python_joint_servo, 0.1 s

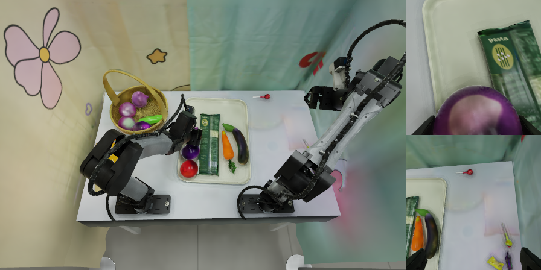R joints -44 77 98 -84 -29 -35, 251 -358 332, 61 7 -79, 0 -100 -9, 93. L joints -35 82 30 2 -9 -16, 293 59 56, 61 -24 -75, -29 -95 6, 78. Camera -199 30 902, 49 -2 -87, -1 -100 2
right.servo_j([-0.766, 1.350, 1.705, -1.465, -0.498, -0.609])
right.gripper.move(0.093)
left.servo_j([-0.602, 1.432, 0.532, 0.032, -0.154, -0.275])
left.gripper.move(0.078)

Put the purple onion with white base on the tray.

left.servo_j([-0.605, 1.417, 0.546, -0.020, -0.160, -0.262])
left.gripper.move(0.090)
